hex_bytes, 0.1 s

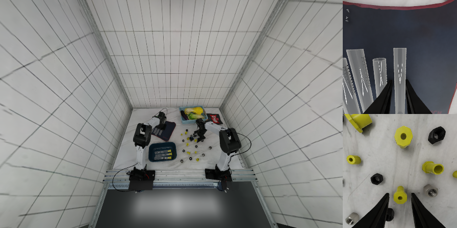R 241 895 420, -22 97 -13, -47 1 88, 44. L -102 905 558, 9 97 23, 93 0 -37, 24. Camera 923, 0 76 64, 100 0 0

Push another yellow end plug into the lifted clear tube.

800800800800800800F18800800800800800800F5C
